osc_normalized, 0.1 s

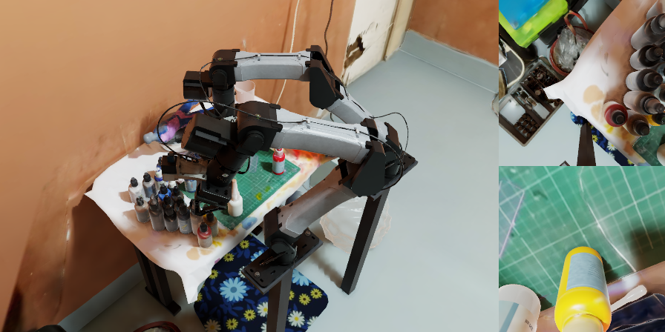R 347 99 96, 0 0 -100, 37 93 0, 21. L 123 352 236, 30 35 -89, 74 -67 -1, 59. Camera -404 688 1018, 50 -45 -74, -67 -74 0

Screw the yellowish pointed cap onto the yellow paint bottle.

[-0.007, -0.012, -0.046, -0.023, 0.025, -0.005, 0.80, 0.000, 0.000, 0.000, 0.000, 0.000, 0.000, -0.29]
